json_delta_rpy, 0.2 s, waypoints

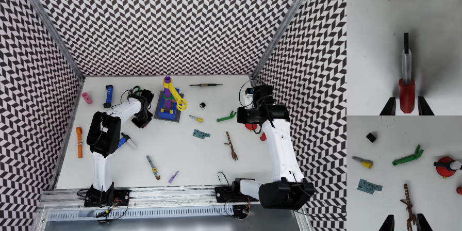R 299 -318 231, 44 0 -90, -6 -100 -3, 28. L 373 151 19, 1 1 -100, 74 -67 0, 28. Camera -92 19 943, 49 -3 -87, -3 -100 2

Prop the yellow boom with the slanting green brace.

{"right": {"position": {"x": 18.8, "y": 2.1, "z": -25.8}, "rotation": {"roll": 5.4, "pitch": 0.7, "yaw": -11.9}}, "left": {"position": {"x": 0.7, "y": 0.0, "z": 16.6}, "rotation": {"roll": -0.1, "pitch": -0.2, "yaw": 0.0}}}
